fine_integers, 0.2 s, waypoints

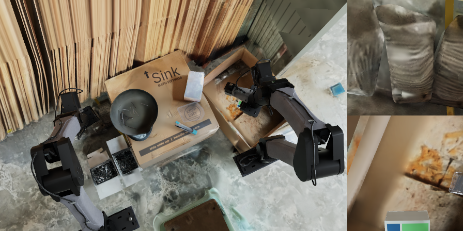R 194 -332 231, 14 10 -99, 61 -79 1, 26. L 427 254 142, 27 -1 -96, 17 -98 6, 59. Camera 34 40 1243, 23 -10 -97, -42 -91 0
19418,-33212,23126,-29217,-9903,-2500,2617,42653,25357,14164,30640,2795,4138,5926

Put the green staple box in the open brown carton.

19777,-35716,20619,-28802,-10337,-2929,0,42657,25358,14165,30636,2797,4152,5872
